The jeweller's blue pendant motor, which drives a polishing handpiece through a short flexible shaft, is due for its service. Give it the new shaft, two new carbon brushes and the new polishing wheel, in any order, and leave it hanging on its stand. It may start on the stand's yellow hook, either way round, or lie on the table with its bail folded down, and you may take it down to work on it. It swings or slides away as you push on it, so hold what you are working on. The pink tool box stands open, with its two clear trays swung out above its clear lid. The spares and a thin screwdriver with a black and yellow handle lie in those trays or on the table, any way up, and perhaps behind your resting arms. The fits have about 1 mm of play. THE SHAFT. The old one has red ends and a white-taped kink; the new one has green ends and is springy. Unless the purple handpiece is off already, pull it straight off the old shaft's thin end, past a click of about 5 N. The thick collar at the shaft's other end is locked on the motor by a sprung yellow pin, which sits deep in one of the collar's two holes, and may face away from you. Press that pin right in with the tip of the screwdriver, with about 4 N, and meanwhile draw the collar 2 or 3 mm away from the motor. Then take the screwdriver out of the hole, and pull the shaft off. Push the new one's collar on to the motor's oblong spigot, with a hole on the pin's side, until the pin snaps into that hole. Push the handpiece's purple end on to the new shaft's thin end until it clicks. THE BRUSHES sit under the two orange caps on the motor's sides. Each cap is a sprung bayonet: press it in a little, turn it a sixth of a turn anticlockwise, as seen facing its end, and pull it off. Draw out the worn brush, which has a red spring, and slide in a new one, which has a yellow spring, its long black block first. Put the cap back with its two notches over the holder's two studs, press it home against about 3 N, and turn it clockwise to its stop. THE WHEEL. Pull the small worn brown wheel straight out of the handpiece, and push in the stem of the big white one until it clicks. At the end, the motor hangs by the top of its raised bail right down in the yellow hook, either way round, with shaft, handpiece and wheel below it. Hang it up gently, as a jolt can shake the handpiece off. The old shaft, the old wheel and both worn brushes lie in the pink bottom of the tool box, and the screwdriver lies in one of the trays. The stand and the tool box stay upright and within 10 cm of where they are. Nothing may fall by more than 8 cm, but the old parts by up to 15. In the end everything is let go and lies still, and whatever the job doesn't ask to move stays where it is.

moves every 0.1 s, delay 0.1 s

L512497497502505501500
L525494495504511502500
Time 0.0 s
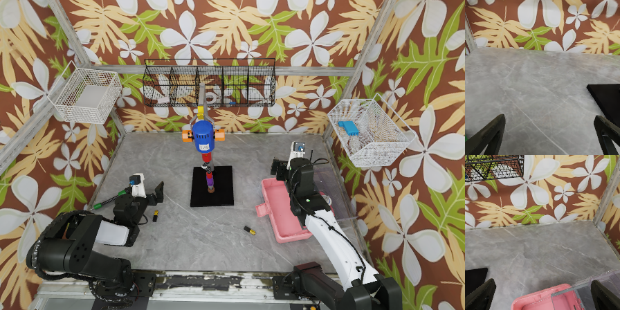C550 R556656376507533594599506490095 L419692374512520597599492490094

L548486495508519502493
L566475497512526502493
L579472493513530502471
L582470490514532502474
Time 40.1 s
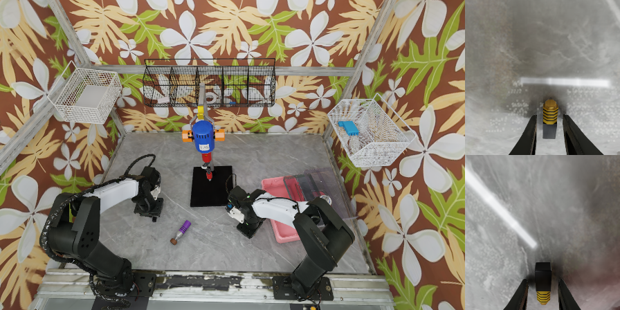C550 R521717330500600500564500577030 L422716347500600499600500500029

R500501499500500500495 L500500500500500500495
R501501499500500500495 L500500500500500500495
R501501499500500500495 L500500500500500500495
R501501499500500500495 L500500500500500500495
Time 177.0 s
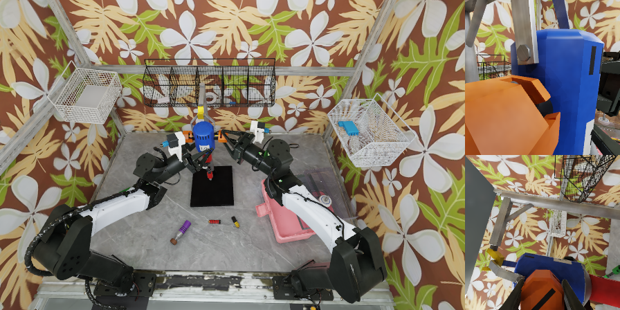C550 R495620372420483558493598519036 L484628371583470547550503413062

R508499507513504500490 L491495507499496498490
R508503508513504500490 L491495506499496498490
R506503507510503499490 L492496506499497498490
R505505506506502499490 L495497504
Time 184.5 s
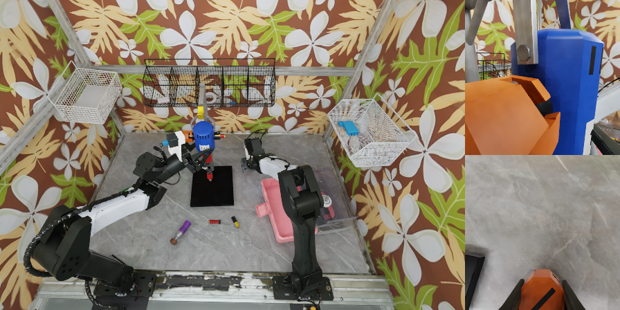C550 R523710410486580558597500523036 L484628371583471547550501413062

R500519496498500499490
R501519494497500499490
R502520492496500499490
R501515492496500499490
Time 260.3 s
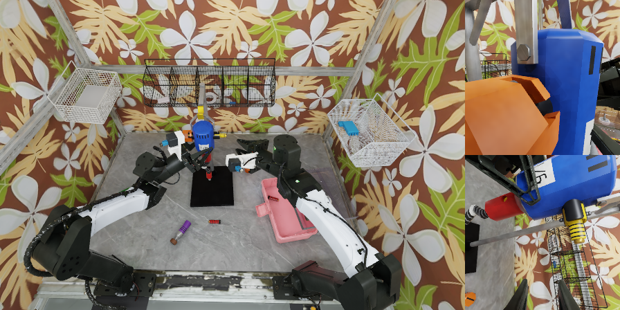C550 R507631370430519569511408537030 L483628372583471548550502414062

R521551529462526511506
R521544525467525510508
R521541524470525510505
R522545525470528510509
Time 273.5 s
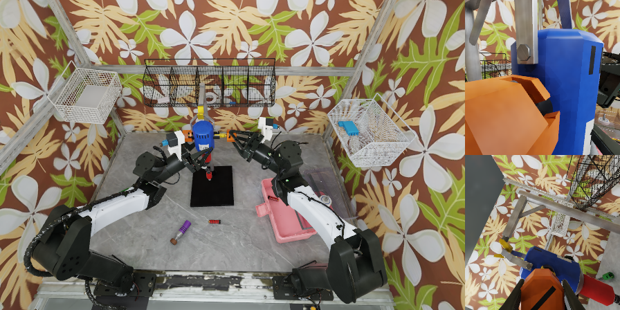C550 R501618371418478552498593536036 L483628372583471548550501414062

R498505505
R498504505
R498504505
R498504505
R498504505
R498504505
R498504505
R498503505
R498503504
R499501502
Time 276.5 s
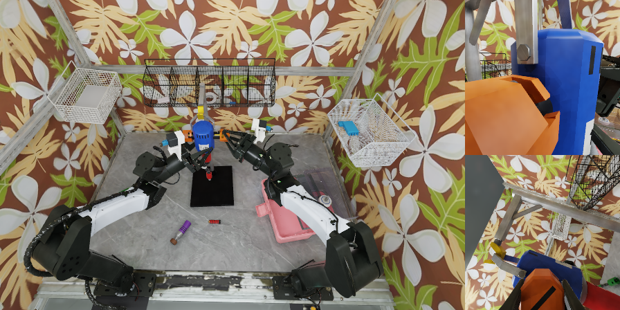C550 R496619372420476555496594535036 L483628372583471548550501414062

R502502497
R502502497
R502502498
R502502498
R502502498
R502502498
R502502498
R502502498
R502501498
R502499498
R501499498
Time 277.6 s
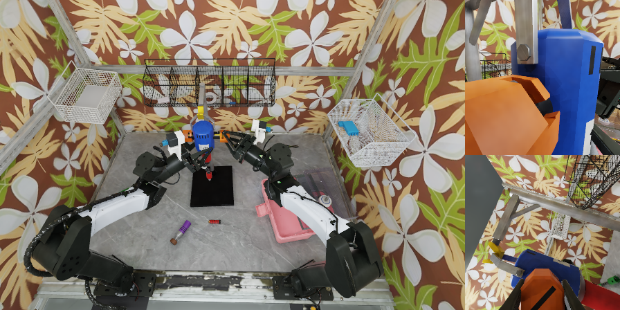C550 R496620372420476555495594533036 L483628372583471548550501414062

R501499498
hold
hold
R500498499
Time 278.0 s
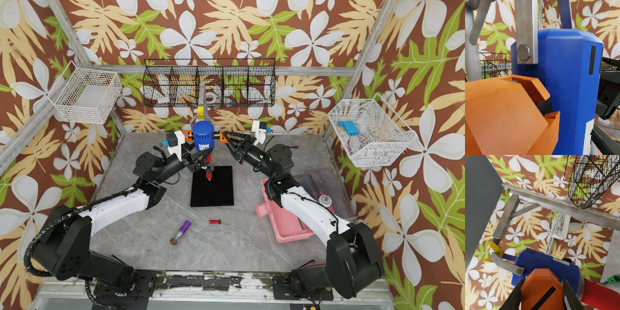C550 R496621372420476556495594533036 L483628372583471548550501414062

R500498499
R500498499
R501496500
R501495500
R501495500
R500496499
R500496499
R500496499
R500496499
R500496499
R500496499
R500496499
R500496499
R500496499
R500496499
R499496499
R499497499
R499497499
R500497500
R500497500
R499490497504498501490
R498483493506497502490
R499483494506497502490
R499484496505498502490
R500492499502499501490
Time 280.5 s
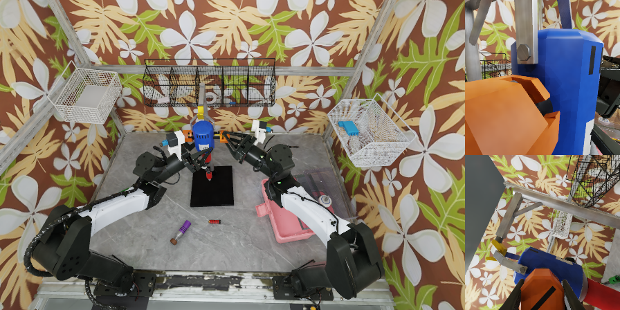C550 R496620371420475554494594534036 L483628372583471548550501414062

R500498501500500500490
R500501502499501500490
R500504503498501499490
R500507503
R500508504497501499490
R500505503498501499490
R500501502499501500490
R500501502
R500502502
R500502502
R501501502
R501501503
R501502503
R500502502
R500501502
R501501502
R501501503
R501502503
R500502502
R500502502
R501504504498502499490
R502507506498503498490
R502507505498503498490
R501504504499502499490
R501502502
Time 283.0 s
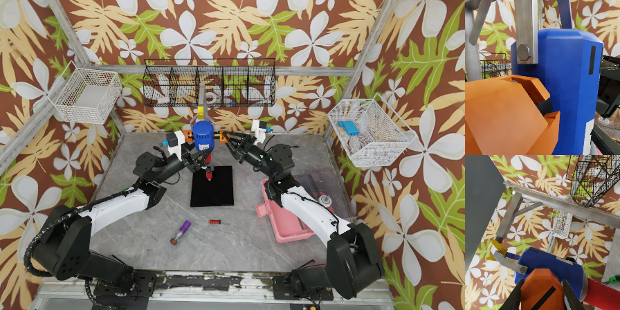C550 R496620371420475554494594534036 L483628372583471548550501414062

R500501502
R501501502
R501502503
R501503503
R500503503
R501503503
R501502503
R501502503
R501502503
R501503503
R501503503
R501502503
R501503503
R498501503501502501490
R496499503502502502490
R494500504502502503490
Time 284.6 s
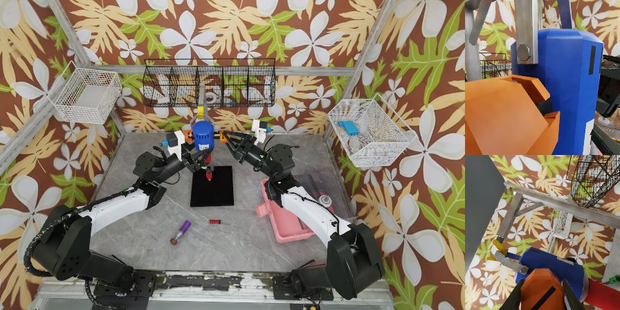C550 R496619371420475555494594535036 L483628372583471548550501414062

R492502504
R492505503500500501490
R493507502499499500490
R493507502
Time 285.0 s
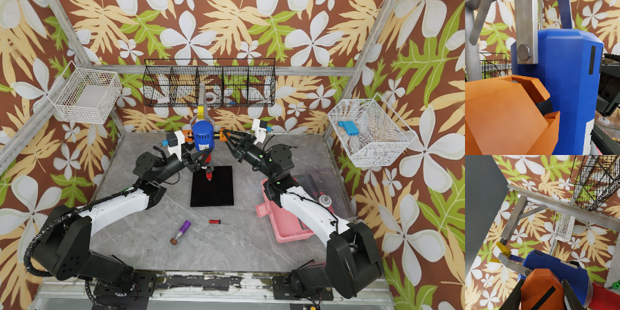C550 R496618371422472556493593536036 L483628372583471548550501414062

R493507502
R493507502
R493507502
R493507502
R493507501
R494507501
R495507500
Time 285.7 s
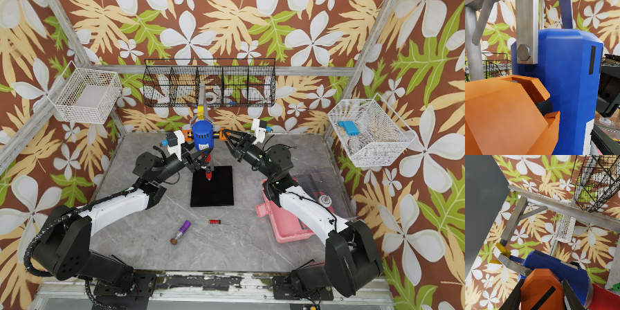C550 R496618372422471556492593537036 L483628372582471549551501414062

R495507500498499498490
R495507500498498498490
R495507500498498498490
R495507499498498498490
R495507500498499498490
R495507500498499498490
R495507500498498498490
R497509501497498498490
R499510502496499497490
R501512504495499497490
R502510504496500497490
R502507504497500498490
R502507503497500498490
R502507503497500498490
R502507503497500498490
R502507503497500498490
R502507503497500498490
R501506503498500498490
R501505502
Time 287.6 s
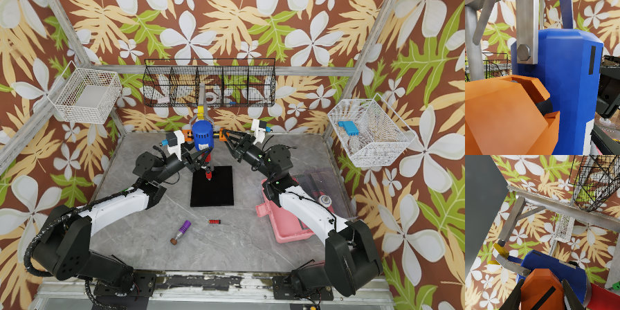C550 R496619372422473556493593535036 L483628372582471549551501414062

R501503502
R502501502
R502501502
R502501502
R502501502
R502501502
R501501502
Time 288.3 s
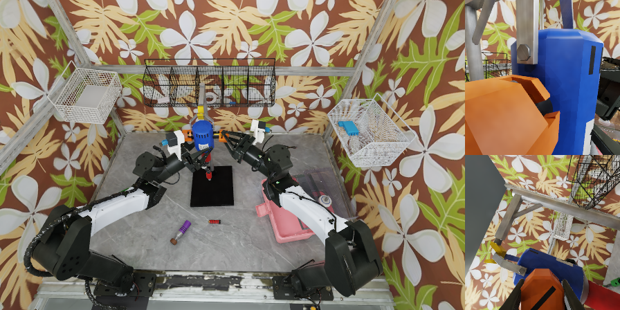C550 R495620372421474555493594534036 L483628372582471549551501414062

R501501502
R501501502
R501501502
R501501502
R499500504
R497499505
R497498505500500500490
R498497503
R499499502
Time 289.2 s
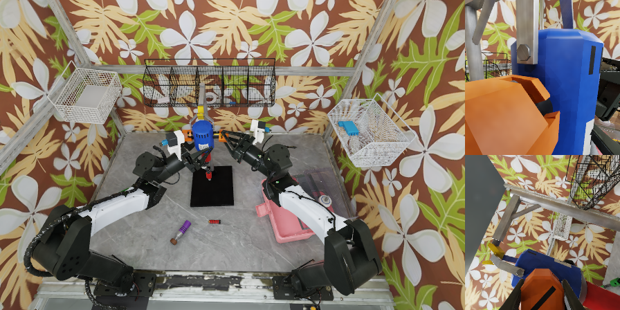C550 R495620373421474555493594534036 L483628372582471549551501414062

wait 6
R497499502
R494497502500499500490
R492497502
R494498501
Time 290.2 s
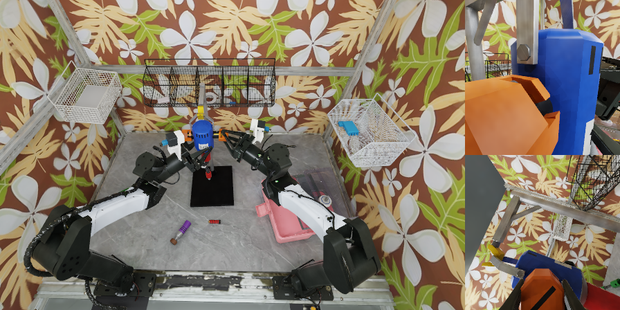C550 R495620373421474555493594534036 L483628373582471549552501414062

R496500500 L501500498
R497501499 L502500498
R497500499 L502500498
R497500499 L502500498
R497500499 L502500498
R497501500 L502500498
R497500499 L502500498
R497500500 L502500498
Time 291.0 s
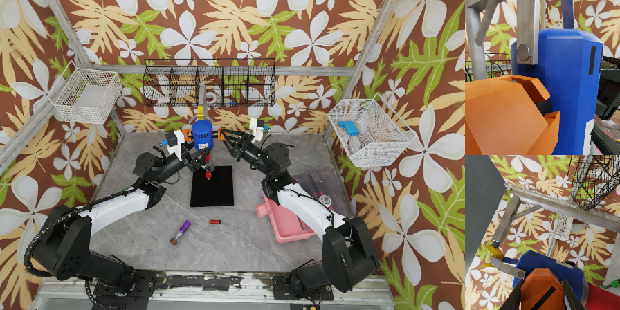C550 R494620373420474554493594535036 L483628373582471550552501415062

hold
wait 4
R491504500497498499490 L505504496499503501490
R483507499495497498490 L509507494498505502490
R477509495494494497490 L513511491498507503490
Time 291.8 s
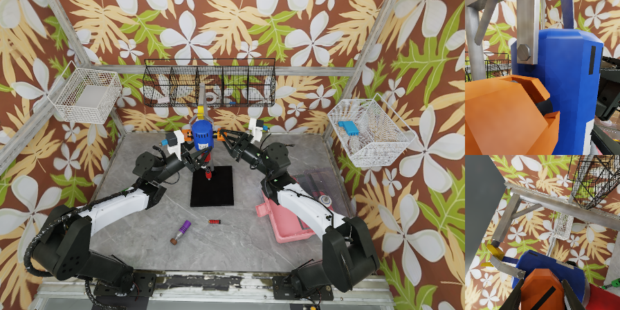C550 R494619373420474554493594534036 L482628373582471550552501415062

R473510490493491497490 L518514487497510504490
R476506486492491498490 L519515486496511504490
R483502484491491498490 L520514486496511504490
R487503484490491498490 L519514486496511504490
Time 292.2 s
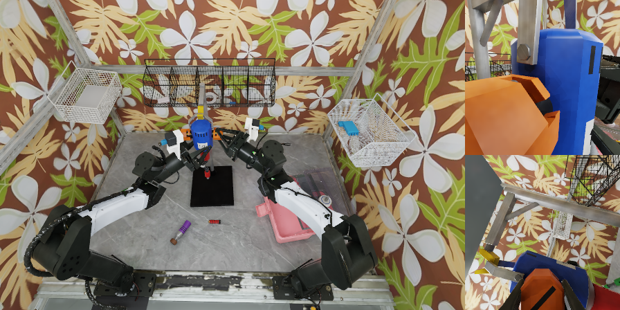C550 R491619374420476555493595530036 L482628373581471551553501415062

R487503484488491498490 L519514486496511504490
R488501483489491499490 L519514486497511504490
R488500483489491499490 L519514486497511504490
R488498482493491500490 L519514486497511504490
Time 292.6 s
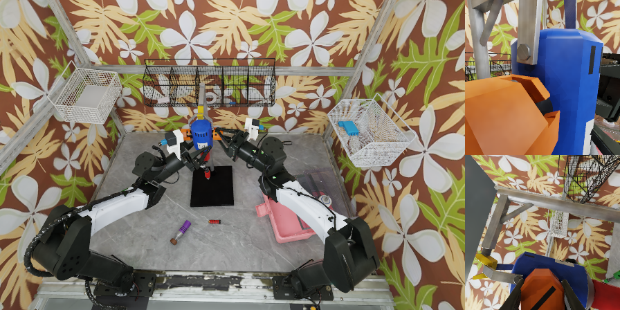C550 R491619374420482557494597522036 L482628373581471550553501415062

R488496482496491500490 L519514486497511504490
R487501483503491500490 L519514486497511504490
R486506485508491500490 L519514486497511504490
R486508485510491500490 L519514486497511504490
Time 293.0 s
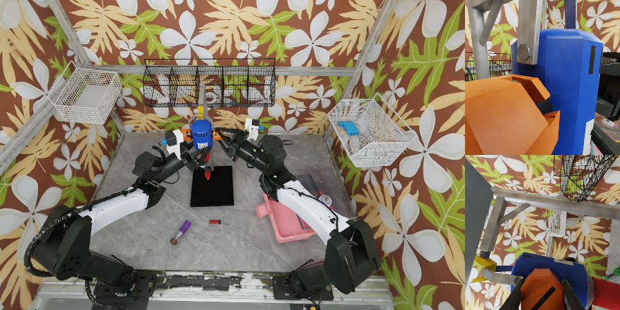C550 R491619374419484557494598519036 L482628373581471550553501415062

R485509484511491500490 L519514486497511504490
R486508484506491499490 L519514486497511504490
R486508484502491499490 L519514486497511504490
R487506484494491498490 L519514486497511504490
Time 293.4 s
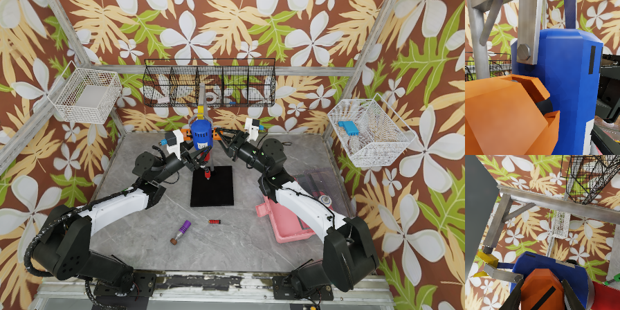C550 R491619374420479556493596526036 L482628373581471550553501415062

R487503484489490498490 L519514486497511504490
R487504483485490498490 L519514486497511504490
R487504483483490498490 L519514486497511504490
R487506482480489499490 L519514486497511504490
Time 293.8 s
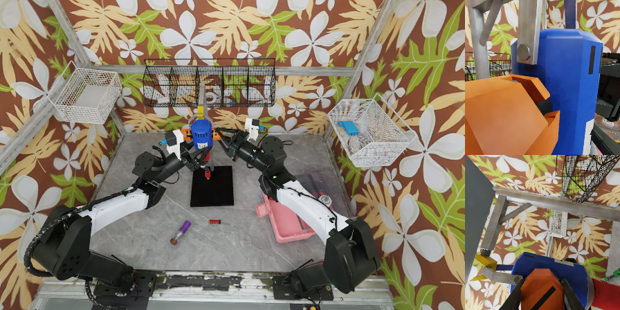C550 R491619374419484557494598520036 L482628373581471550553501415062

R487508481478488498490 L519514486497511504490
R486512481470487498490 L519514486497510504490
R486515481463487498490 L519514487497510504490
R485516481458486499490 L518514487497510505490
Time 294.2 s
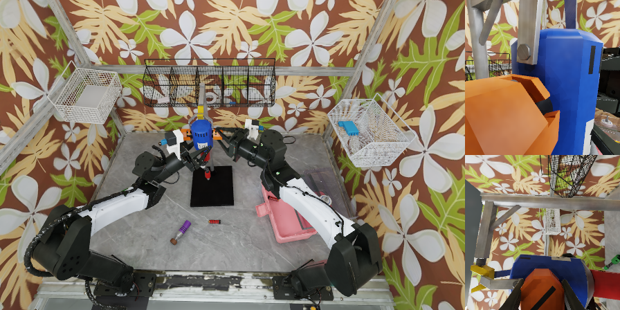C550 R491620374419493558496600506036 L482628373581471550552500415062

R485516480457486499490 L518514487498510505490
R485515479457486500490 L518514487498510505490
R485513478457486500490 L518514487498510505490
R486512477458486501490 L518514487498510505490
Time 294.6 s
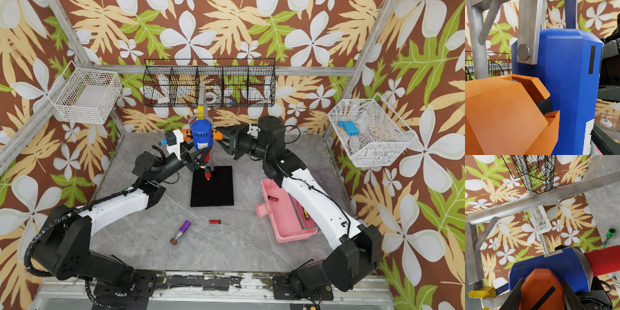C550 R491621374418516554496594467036 L482628373582471550552500415062

R486510476458486501490 L518514487498510505490
R486508476460486502490 L518514487498510505490
R486505477461486503490 L518514487498509505490
R486501480470487504490 L518514487498509505490
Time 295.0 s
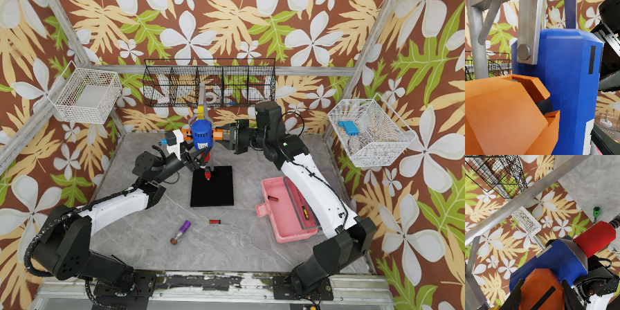C550 R491621373417534544497577436036 L482628373582471550552500415062

R485496482479488505490 L518514487498509505490
R485496483487489506490 L518514487498509505490
R485496484490490507490 L517514488499509505490
R492498493493495506490 L508507494502504504490
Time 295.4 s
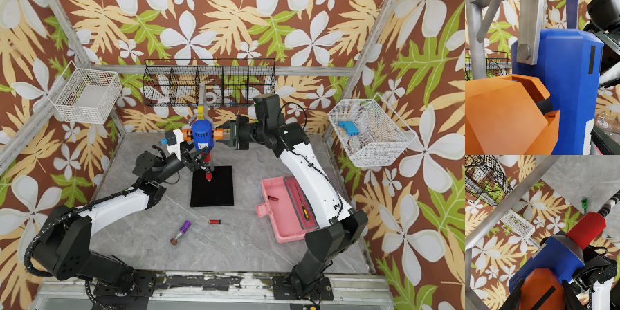C550 R491621373417541537499566425036 L483628373582471549551497414062

R500500501495500504490 L500500500504499502490
R500500501495500504490 L500500499504499502490
R499500500495500504490 L501501499504499503490
R499500500495500504490 L501500499504499503490
R499500500495500504490 L501500499504499502490
R499500500495500504521 L501501499504499503490
R499500500495500504521 L501501499504499503490
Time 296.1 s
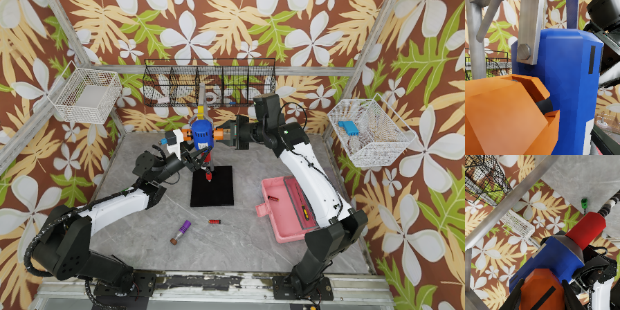C550 R491621373417541537499565424038 L483628372582471549550497414062

R499500500497499504516 L500500500504499502490
R500498499500498503500 L497500504503496501490
R500496498502498502500 L496500505503496501490
R500495498503498501500 L496500505503496501490
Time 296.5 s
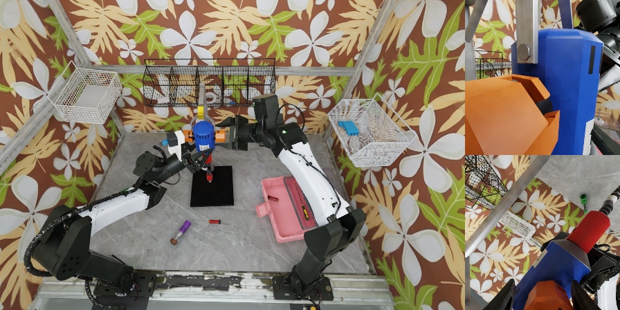C550 R490623373416541535496560420055 L484628371584471546548498412062

R500496497504498500500 L496500505502496501490
R501497496504497500500 L496500505502496501490
R512490488503496500500 L496500505503496501490
R524483480503495500500 L496500505502496501490
R532480478505496499500 L496500505502496501490
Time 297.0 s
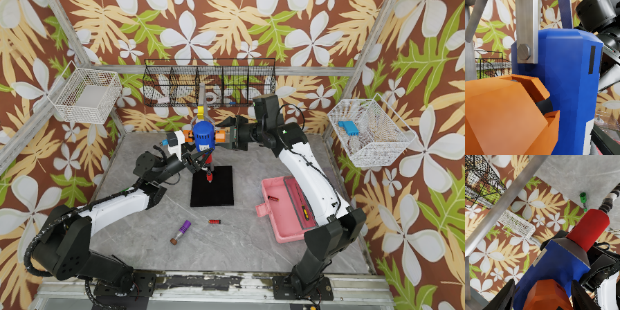C550 R491623373415541534496559419055 L484628371584471546548498412062

R536475475507497499500 L496500505503496501490
R530489474511497492500 L496500505503496501490
R525508476513497485500 L496500505503496501490
R518528475516492478500 L496500505503496501490
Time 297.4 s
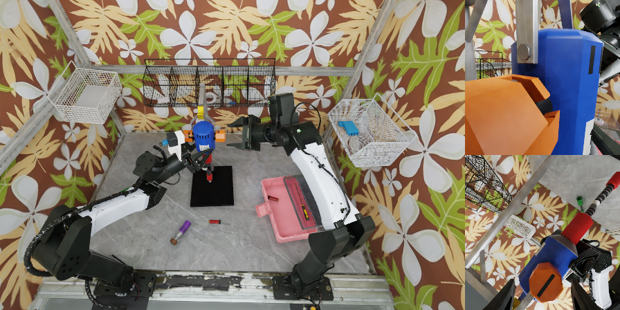C550 R500621370417543535497560420055 L484628371584471546548498412062

R514543474516489472500 L496500505502496501490
R509553472520480467500 L496500505502496501490
R507557469524473465500 L496500505502496500490
R506563468527465463496 L496500505501496500490
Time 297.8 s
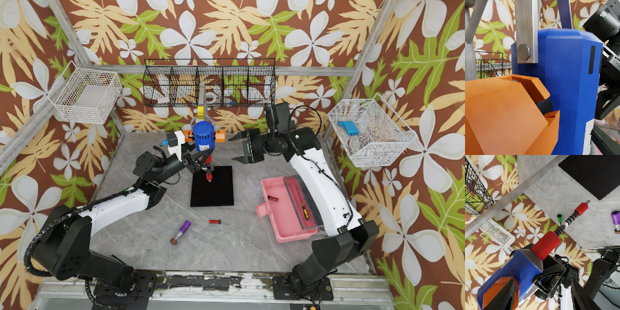C550 R502634365425558532521567428055 L484628371584471546548500412062

R506567468528459462500 L497500505501497500490
R505567469527454464492 L497500505501497500490
R505567471525451466494 L496500505501497500490
R506562473521453469493 L497500505501497500490
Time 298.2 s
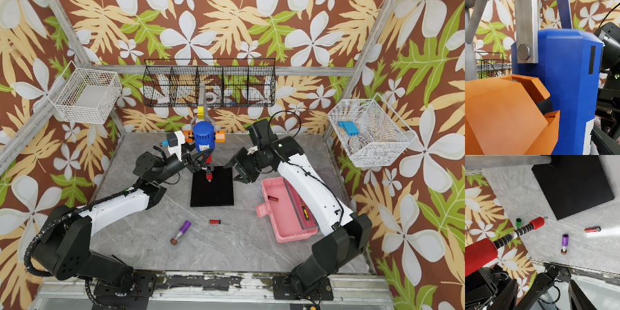C550 R500654356438576519565564459049 L484628371584471546548500412062

R506558475518455472495 L497500504501497500490
R505546481517460478494 L497500505501497500490
R504537486516464482500 L497500504501497500490
R503531491515467486500 L497500504501497500490
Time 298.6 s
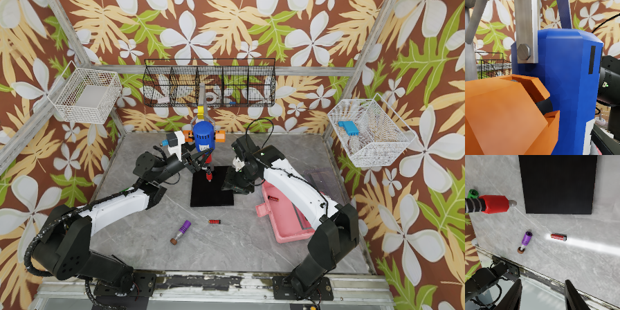C550 R499671349452587509588548499041 L484628371584471546548500412062

R501528493514469487500 L497500504501497500490
R501529492513468487495 L497500505501497500490
R502531489512468486495 L496500504501497500490
R504533487510467486494 L497500504500497500490
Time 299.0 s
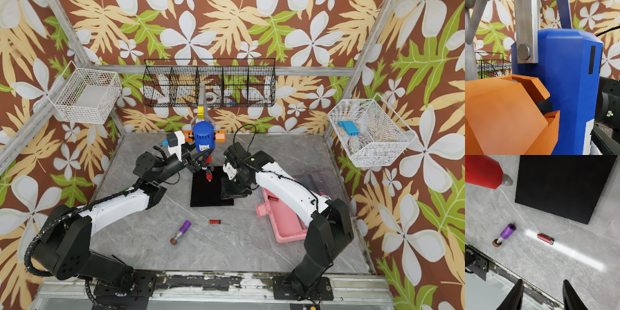C550 R497678347459591507589538525039 L484628371584471546548501412062

R505533485509466485500 L497500504500497500490
R506531487508467486500 L497500504500497500490
R506529487508468486500 L497500504500497500490
R506527488507469486500 L497500504500497500490
